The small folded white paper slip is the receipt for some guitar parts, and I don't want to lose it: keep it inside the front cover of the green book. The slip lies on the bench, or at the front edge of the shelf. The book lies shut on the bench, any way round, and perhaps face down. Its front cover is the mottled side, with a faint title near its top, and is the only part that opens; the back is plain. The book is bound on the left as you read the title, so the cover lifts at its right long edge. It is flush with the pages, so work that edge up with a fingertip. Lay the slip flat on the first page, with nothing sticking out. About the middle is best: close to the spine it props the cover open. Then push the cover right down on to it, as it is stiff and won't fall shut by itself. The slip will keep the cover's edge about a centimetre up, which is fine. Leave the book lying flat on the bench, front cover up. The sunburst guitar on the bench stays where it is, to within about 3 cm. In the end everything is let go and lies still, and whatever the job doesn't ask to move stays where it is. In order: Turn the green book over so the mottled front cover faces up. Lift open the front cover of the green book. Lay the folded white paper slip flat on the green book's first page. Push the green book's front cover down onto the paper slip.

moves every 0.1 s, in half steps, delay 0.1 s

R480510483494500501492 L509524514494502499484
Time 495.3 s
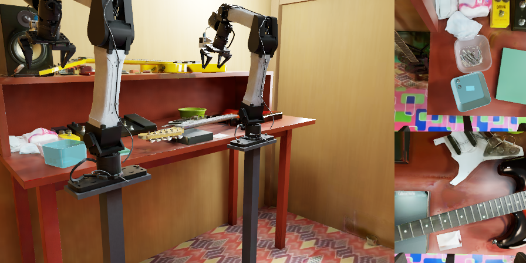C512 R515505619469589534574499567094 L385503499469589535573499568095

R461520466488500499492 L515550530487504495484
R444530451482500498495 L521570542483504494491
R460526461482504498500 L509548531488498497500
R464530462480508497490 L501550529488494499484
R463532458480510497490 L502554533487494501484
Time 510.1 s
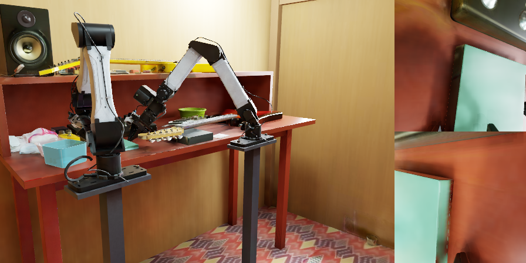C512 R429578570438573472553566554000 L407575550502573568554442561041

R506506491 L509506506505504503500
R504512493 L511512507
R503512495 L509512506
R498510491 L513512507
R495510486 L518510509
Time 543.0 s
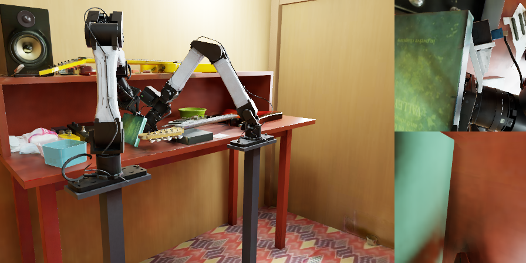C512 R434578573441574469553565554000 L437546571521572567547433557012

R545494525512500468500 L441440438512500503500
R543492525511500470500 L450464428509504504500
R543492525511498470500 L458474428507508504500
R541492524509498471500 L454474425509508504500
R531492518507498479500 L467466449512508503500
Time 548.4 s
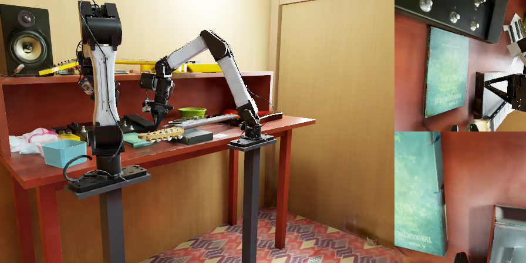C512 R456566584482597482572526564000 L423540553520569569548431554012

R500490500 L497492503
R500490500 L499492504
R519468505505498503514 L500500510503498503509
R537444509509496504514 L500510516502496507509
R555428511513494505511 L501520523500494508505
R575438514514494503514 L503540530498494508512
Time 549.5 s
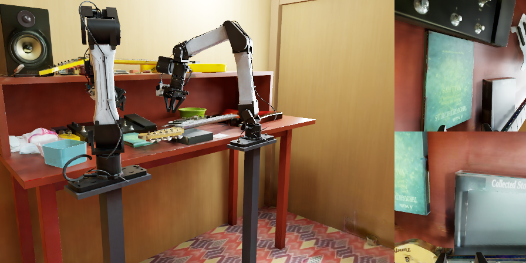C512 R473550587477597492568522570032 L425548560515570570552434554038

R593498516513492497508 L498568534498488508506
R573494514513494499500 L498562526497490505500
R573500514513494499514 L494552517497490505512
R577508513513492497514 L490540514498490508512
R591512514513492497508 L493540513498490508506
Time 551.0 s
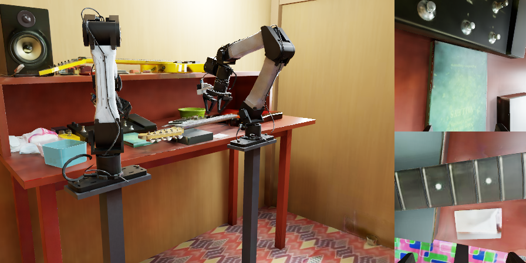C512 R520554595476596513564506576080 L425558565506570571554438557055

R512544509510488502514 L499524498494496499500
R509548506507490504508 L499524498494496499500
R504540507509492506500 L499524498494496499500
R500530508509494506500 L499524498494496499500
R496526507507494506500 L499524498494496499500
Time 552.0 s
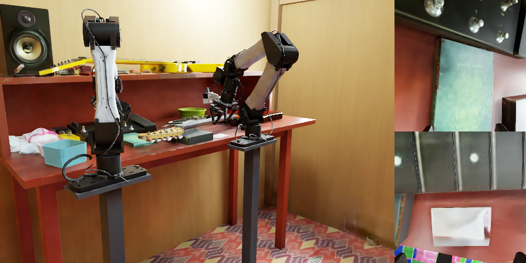C512 R525564596475595519559499581093 L425561565506572569553439559055

R495512503
R494510501
R494510499
R494510499
R494510499
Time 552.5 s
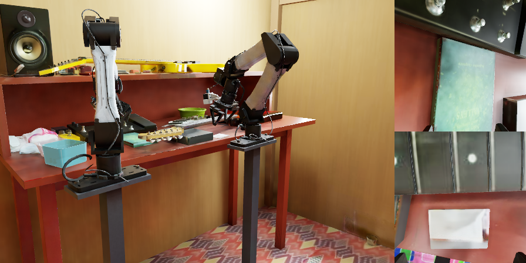C512 R525565597475595520559499581094 L425562565505572569553440559055

R494510499
R494512499
R494512499
R497510497
R497508497
R497508497
R497508497
R497508497
R497508497
R497508497
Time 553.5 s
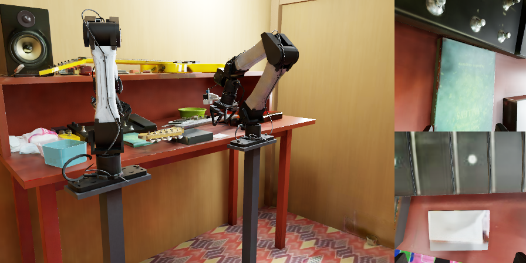C512 R525565597474594520559499581094 L425562565505572569553440559055

R497506497
R496502499
hold
hold
hold
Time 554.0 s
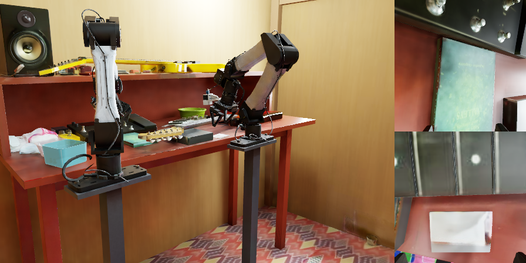C512 R524566597473594520559500581094 L425562565505572569553440559055

L503516503
L507534506
L507546506
L507550504
L503536505
L500526508
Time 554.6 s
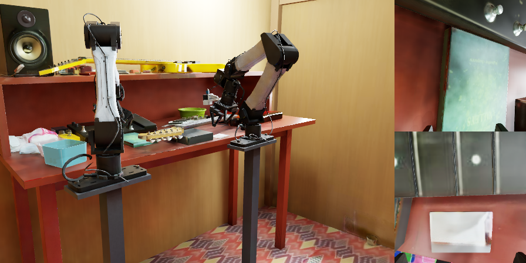C512 R524566597473594519558500581094 L426570565506574567553441560055

L500518508506498501500
L500516508
L504508507
L506502510
L511496513
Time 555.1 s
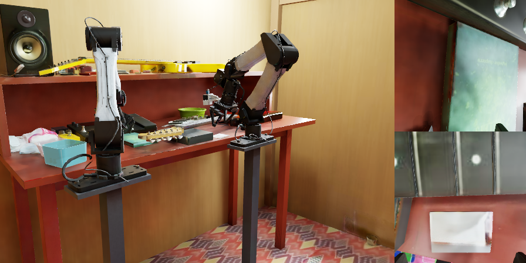C512 R524566597473594519558500581094 L427573567506573569553440559055

L516494518
L517492523
L518490527
L515484524
L516478520
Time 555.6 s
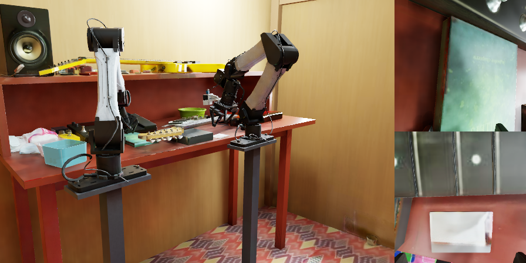C512 R524566597473594519559500581094 L430573569504573569554441560055

L513472515
L509466513
L509458513
L509450514
L509440514
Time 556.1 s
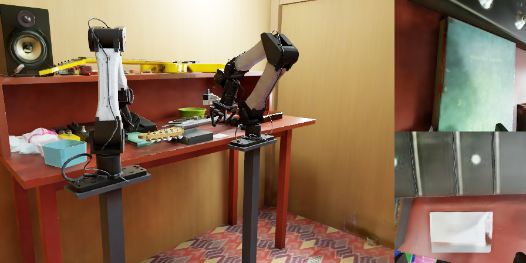C512 R524566597473594519559500581094 L432572570504575566553442562055

L508430516506502499500
L508422516508502500500
L510418519511502498500
L505428514511502498500
L501438506508502500500
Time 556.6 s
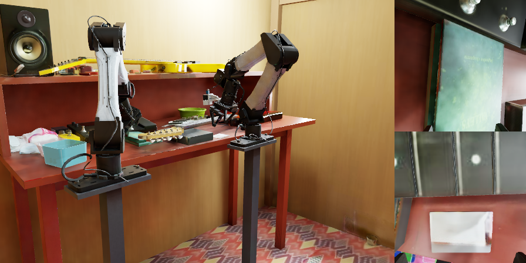C512 R524566597473594519559500581094 L433566572505574567553442561055

L493456496506500499500
L486472488
L480492483
L479510478
L482524481
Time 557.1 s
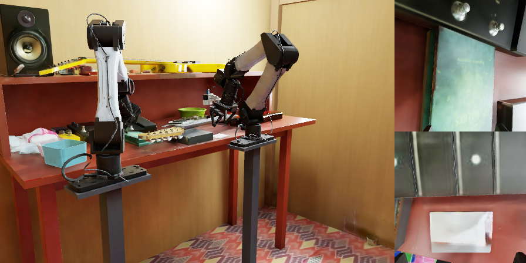C512 R524566597473594519559500581094 L431566570504574567552441562055

L491524496506504499500
L502518509508506500500
L507518512506506499500
L513508515504504501500
L518496519
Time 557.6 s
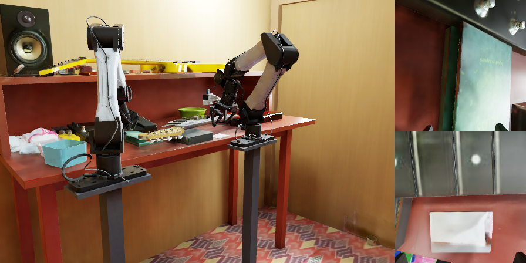C512 R524566597473594519559500581094 L430571570504573568552440561055

L520482519
L517470523
L509458521
L506454516
L509444514
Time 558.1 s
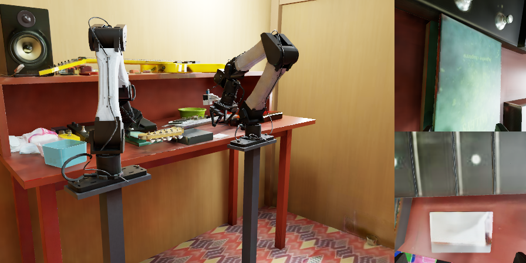C512 R524566597473594519559500581094 L434568572505573568553441560055

L512430517
L518418521
L521410524506500499500
L533404533509500498500
L542406539506500499500
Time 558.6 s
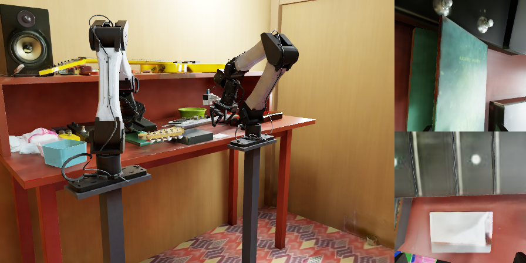C512 R524566597473594519559500581094 L437560577505574567554441561055

L553416546
L556432549
L540464532
L536492529492496500500
L540500532490494500500
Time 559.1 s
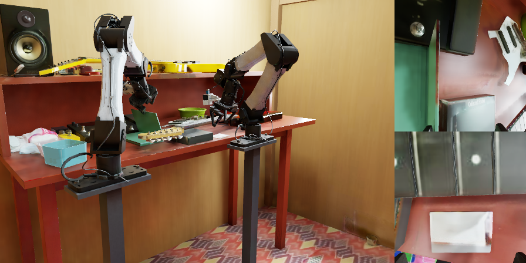C512 R524566597473594519559500581094 L448547587506570571555438556055

L544496539492496500500
L543496535
L526500521496496501500
L511502513496496501500
L491492496
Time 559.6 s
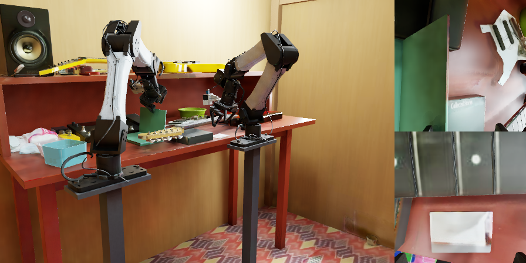C512 R524566597473594519559500581094 L457547594506571570554439558055

L476484482
L474482479
L477448476
L473412475
L476408480
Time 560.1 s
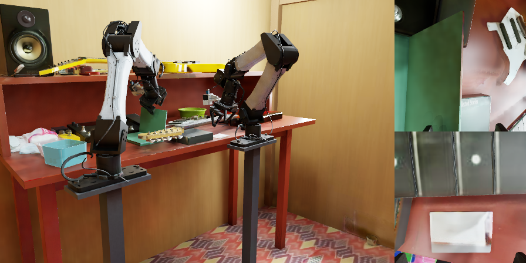C512 R524566597473594519559500581094 L455548592505575566554442561055

L484416488506500499500
L491444487
L493468488
L495472488
L494468492
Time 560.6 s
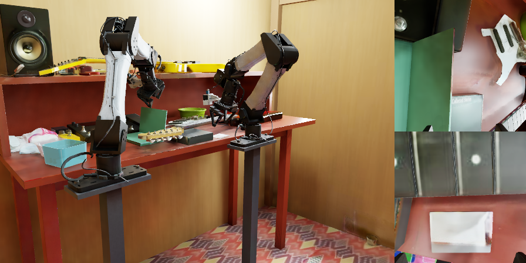C512 R524566597473594519559500581094 L454541591504574568553441561055

L494466492
L493466494
L495466495
L495466495
L495466495
L495466495
L495466495
L495466495
L495464497
L494466499506502499500
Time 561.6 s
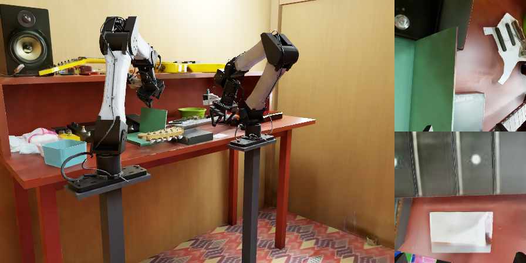C512 R524566597473594519559500581094 L454540590505574567554442561055

L496478499
L498492500
hold
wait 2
R500518500
R500534502
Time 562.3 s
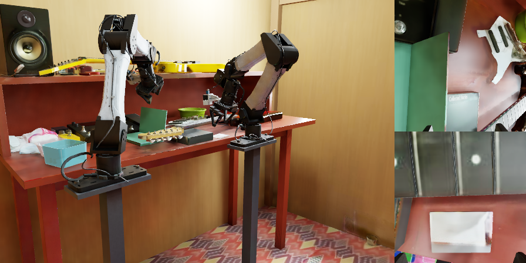C512 R524566597473594520559500581094 L453537590505572569554440559055

R500548502
R499548504
R496530507
R494522509505498503500
R494518509505498503500
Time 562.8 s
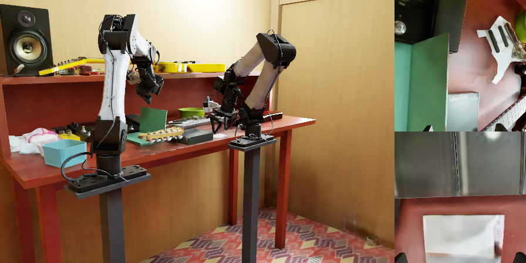C512 R524574596474595518559500581094 L453537590505572569554440559055

R497522505
R497524503
R498520501
R500518502
R500518502
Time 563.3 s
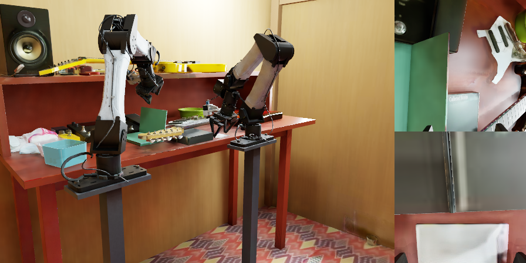C512 R524578597474595519559500581094 L453537590505572569554440559055

R500518502
R500514502
R502512500
R505512497499500498495
R507512496499500498495
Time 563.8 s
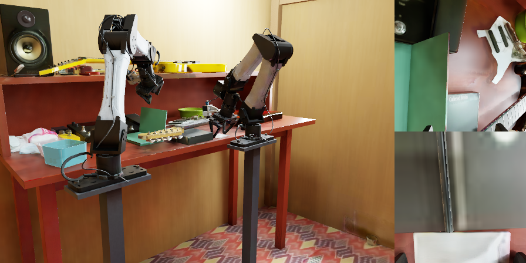C512 R523578598472594520559501581093 L453537590505572569554440559055

R507512496499500496492
R510512494499500496492
R510512494499500496492
R512512495499500496492
R512512493497500495492
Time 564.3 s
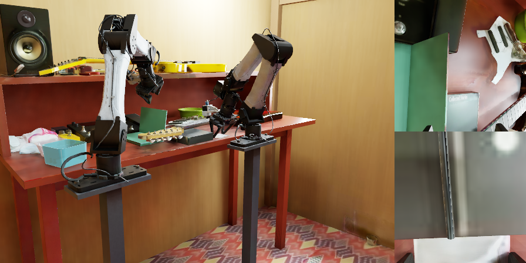C512 R522578598471593520558501581080 L453537590505572569554440559055

R512512493498500493492
R512512493498500493492
R512512493498500493495
R512512493498500493506
R512512493498500493500
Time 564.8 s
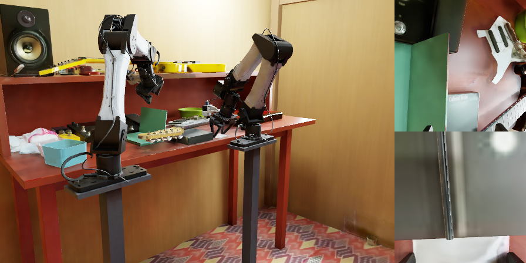C512 R523578598470593520559501581079 L453537590505572569554440559055

R512512493498500493500
R512512493498500493500
R512512493498500493500
R512512493
R512512493
R510512492
R510512492
R510502492 L496484474497500503500
R510492492 L489468450492500506500
R510482492 L484454428489500510500
R510482492 L485464443491500510500
R507474498 L472482438487500513500
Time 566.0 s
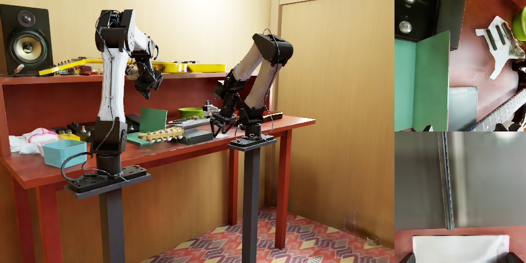C512 R524578597472594519559501581079 L452528584505572570555440558055

R504468501 L459502432482500514500
R503462505 L448508419477500517500
R503468505 L456504434482500514500
R500450502502490499500 L456496434484500515500
R497432497502480499500 L455498431482502514500
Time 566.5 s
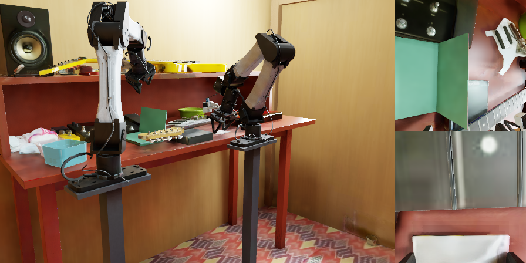C512 R524573597473595518558501581079 L445523573501575566559446560055

R492410498504472499500 L445502421480500516500
R493426494502476499500 L454504435482500514500
R490434483499474498500 L456504434483502512500
R483436475497472495500 L453506431480504514500
R475424475497468497500 L443506422478502513500
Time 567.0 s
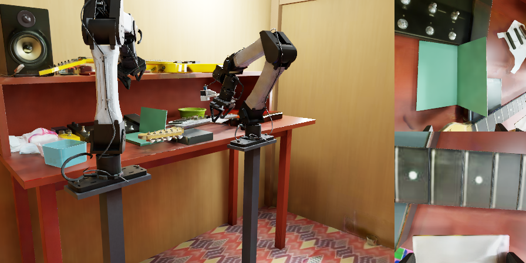C512 R521559598471594518547498588079 L436520561495578562562453563055

R477436478499472498500 L456504434481504512500
R473442475497474497500 L461504433481506510500
R464444469495472495500 L459508430479506509500
R454434470497468495500 L451508422479506511500
R464446479499476498500 L462508435481506510500
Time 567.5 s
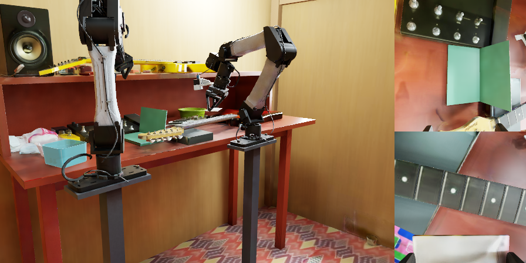C512 R513546595469594512530497595079 L424516549489581558564462566055

R462452478501478496500 L464508436482506508500
R455456475499476496500 L460508435480506507500
R439448473501472496500 L450508426477506509500
R455458481503480497500 L465508440480506507500
R453464480503482497500 L467506441482508508500
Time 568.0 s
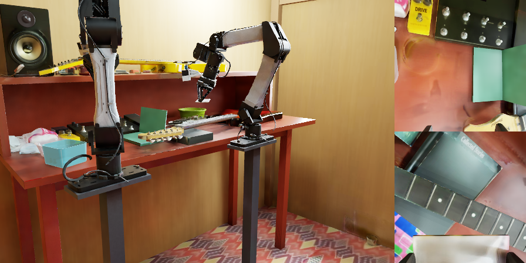C512 R501537591467594507511496599079 L413514537483583552566470569055

R447468479501482496500 L463502440482510506500
R431464477503478497500 L453498431482508508500
R445470482502482499500 L464498444484508506500
R445476480503482497500 L489498469489510503500
R441480480503480497500 L505498489492510500500
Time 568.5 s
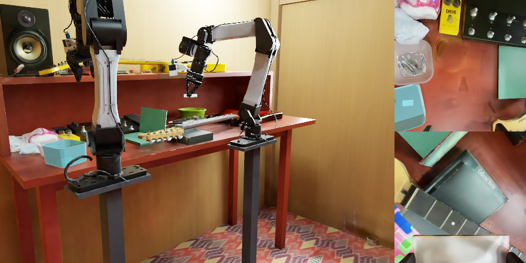C512 R489532588468595503497496600079 L405513526479586547568479570055

R426480476503476497500 L507500498494508499500
R441484481502480499500 L506500499497504497500
R441488481504480499500 L506500501
R435492478504476499500 L506500501
R420494474504472499500 L506500501
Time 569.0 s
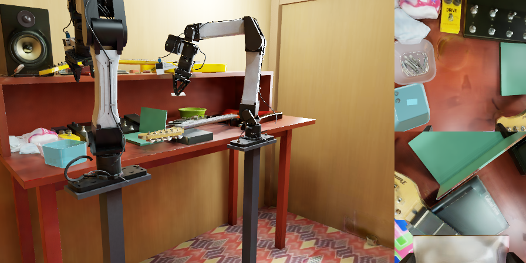C512 R475531583469595499483495599079 L405513526479586547570480569055

R437496481504476499500 L506500501
R439502481504476499500 L506500501
R435506478504472499500 L506500501
R422510475504468499500 L504500501
R440512477504474499500
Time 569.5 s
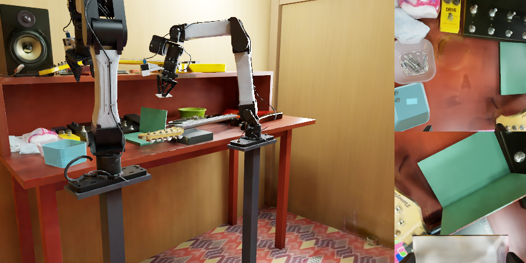C512 R462532580470595496470494595079 L405513526480586547570479568055

R444520478504474499500 L502506500
R442524478504472501500 L501506502
R423530477503468503500 L500506502
R441526481501474502500 L500506502
R447536481501472502500 L501506502
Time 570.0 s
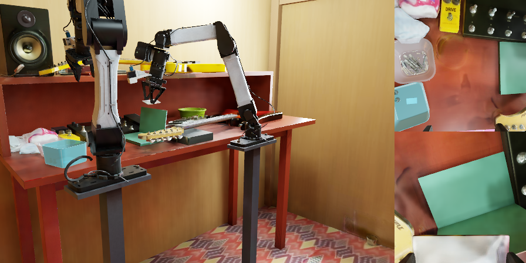C512 R448540576474596493454494588079 L406513525480586547570479568055

R449542481501470504500 L501506502
R443550480501466504500 L501506502
R451542480501472504500 L500506502
R464538485501474504500 L500506502
R474528488501476506500 L500506502
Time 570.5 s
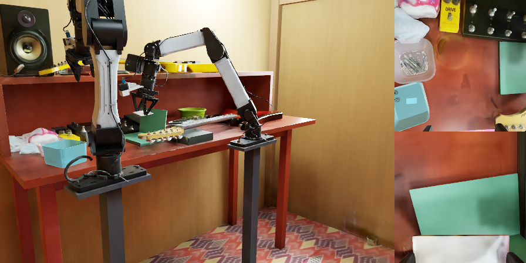C512 R442551575477597491442494581079 L406513525480586547570479568055

R478528490501478506500 L501506502
R484536490499480504500 L501506502
R490540489498482500500 L501506502
R495536488498484500500 L500504502
R494530490498486500500 L500504502
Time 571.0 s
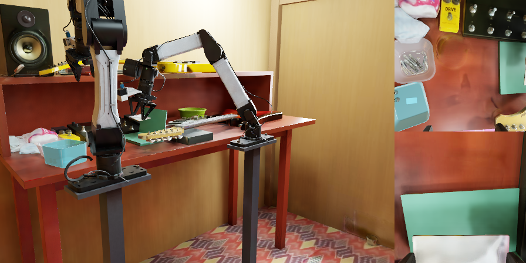C512 R439555574475596490434491575079 L406513525480586547570479568055

R496528491498488500500 L500504502
R496530491497488497500 L500506502
R498532491497488497500 L500506502
R500526490497490497500 L500506502
R500518492497494497500 L500504502
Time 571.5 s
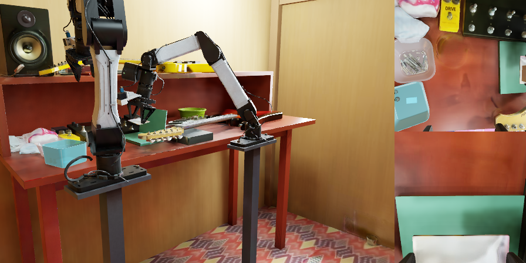C512 R438559574476596489431491572079 L406513525480586546570479568055

R500512492496496499500 L500504502
R500510492 L500504502
R502510492
R504512493
R504512493497496497500
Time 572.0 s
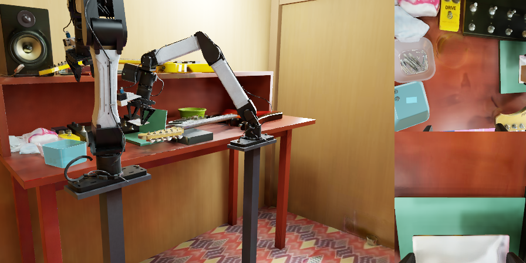C512 R438559574475596489431491571079 L406513525481587546570479568055

R504510493
R502508492
R502508492
R502508492
R502508492
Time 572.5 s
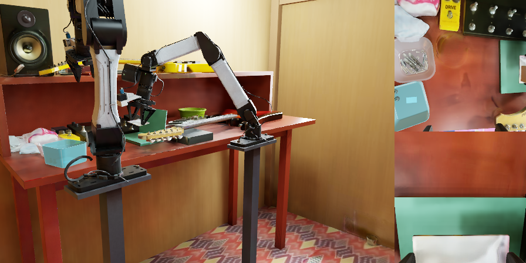C512 R438559574475596488430491571079 L406513526481587546570479568055

R502508492
R501508494
R503506495
R503504497
hold
hold
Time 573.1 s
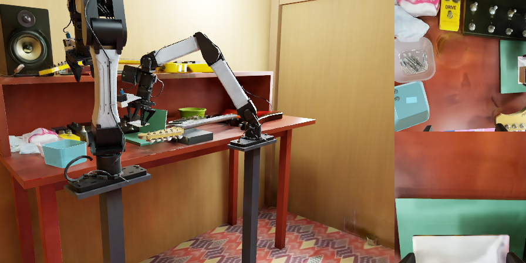C512 R438560574476596487430492570079 L406513526481587546570479568055

R501520504500506498500
R500540510500514498500
R499556514500520498500
R496562517500524500500
R491550518501520502500
R488534518503514503500
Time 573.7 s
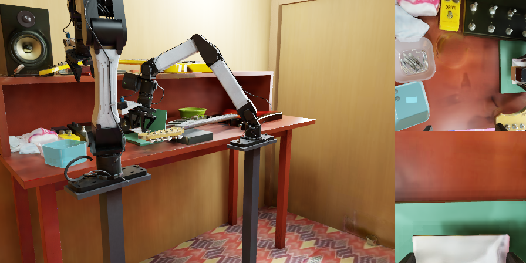C512 R439569573478597487434495575079 L406513526481587546570479568055

R488524516503510505500
R490524514503508503500
R497518514504508501516
R497512514504508501516
R499506514504508501511
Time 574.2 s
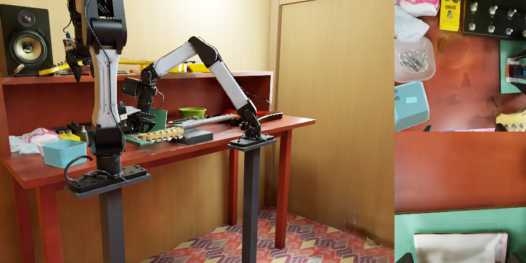C512 R438573574476596487435494576093 L406513526481587546570479568055

R501504513504506501500
R501504513504506499500
R501504513504506499500
R501502513504506499500
R501502513504506499500
R501486513504506499500
R501470513504506499500
R498446510504506499500
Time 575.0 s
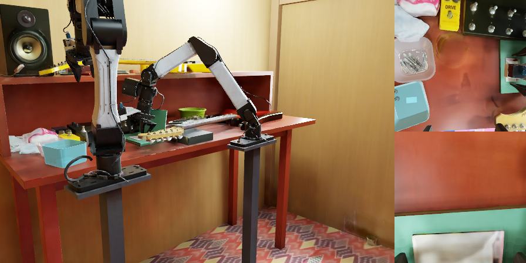C512 R438573574476596488435494576093 L406513526481587546570479568055

R494422509504506501500
R493404504504506501500
R498396501502506499500
R505420503502506499500
R512448501503506497500
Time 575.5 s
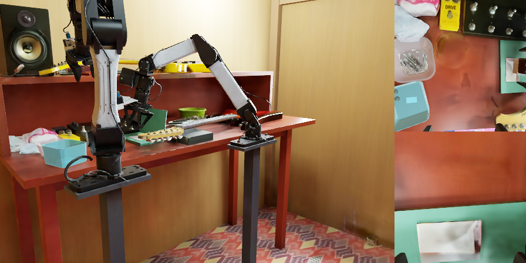C512 R434559575473596488436492577093 L406513526481587546570479568055

R518478500503506495500
R514478501503504497500
R508476502
R503476503
R501476502503504503500
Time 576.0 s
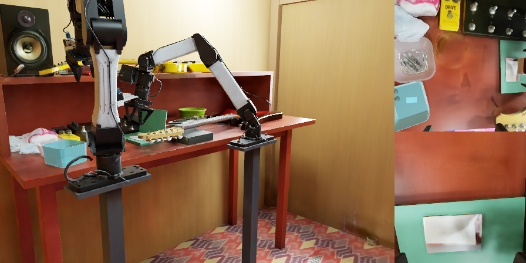C512 R436559574477596488436495577093 L406513526481587546570479568055

R501476502503504503500
R501474502503504503500
R501474502503504503500
R501476502503504503500
R499474504505504503500
R499474504505504503500
R500474502503504503500
R500474502503504503500
R500474502503504503500
R499474504505504505500
R497474503505504505500
R497474503505504505500
R497474503505504505500
R497474503505504505500
R497474503505504505500
R498474501503504505500
